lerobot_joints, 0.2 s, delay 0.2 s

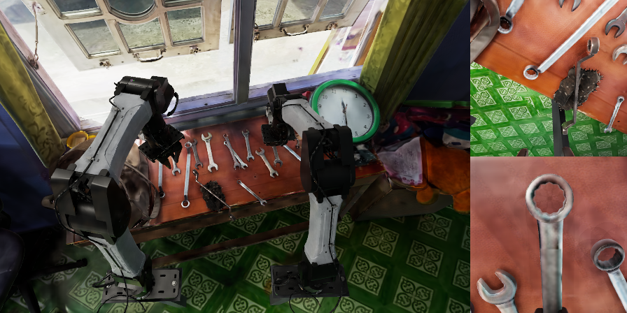R joints 8 121 93 -53 0 2, 435 -168 46, 15 2 -99, 10 -99 -1, 11. L joints -12 101 98 -92 9 -57, 285 146 187, -12 -13 -98, 71 -70 0, 23. Camera -99 -10 848, 52 -2 -86, -3 -100 1
{"right_j1.pos": 8.4, "right_j2.pos": 121.1, "right_j3.pos": 93.2, "right_j4.pos": -53.1, "right_j5.pos": 0.3, "right_j6.pos": 2.1, "right_grip.pos": 12, "left_j1.pos": -11.8, "left_j2.pos": 100.9, "left_j3.pos": 97.6, "left_j4.pos": -92.1, "left_j5.pos": 8.8, "left_j6.pos": -56.9, "left_grip.pos": 25}

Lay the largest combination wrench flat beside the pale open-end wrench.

{"right_j1.pos": 6.9, "right_j2.pos": 107.4, "right_j3.pos": 71.5, "right_j4.pos": -43.6, "right_j5.pos": -0.6, "right_j6.pos": -3.6, "right_grip.pos": 0, "left_j1.pos": -11.8, "left_j2.pos": 100.9, "left_j3.pos": 97.6, "left_j4.pos": -92.1, "left_j5.pos": 8.8, "left_j6.pos": -56.9, "left_grip.pos": 26}
